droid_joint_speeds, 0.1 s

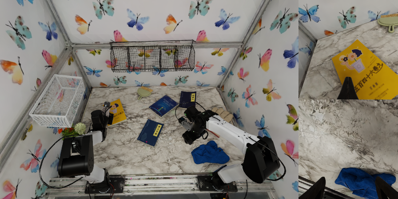R joints 30 84 60 -63 1 -7, 224 -192 97, 5 3 -100, 56 -83 1, 80. L joints 6 88 32 33 6 20, 415 336 114, 92 0 -40, -12 -95 -27, 0. Camera -122 64 878, 64 -1 -77, -2 -100 0

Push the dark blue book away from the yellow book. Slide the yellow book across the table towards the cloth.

[0.51, 0.62, 0.53, 0.23, -0.07, 0.07, 0.15, 0.02, 0.59, 1.19, -1.27, -0.08, 0.91, 1.00]
